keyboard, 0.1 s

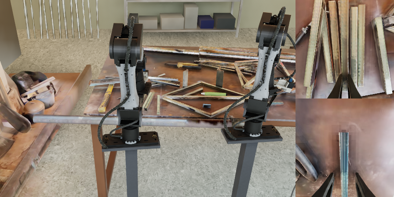R 529 696 1205, 16 99 -1, 2 -2 -100, 40. L -32 678 1189, 9 95 31, 96 0 -26, 11. Camera 710, 0 49 87, 100 0 0

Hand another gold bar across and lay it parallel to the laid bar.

R> a2 r9 s2 L> d1 r9 s4 x11
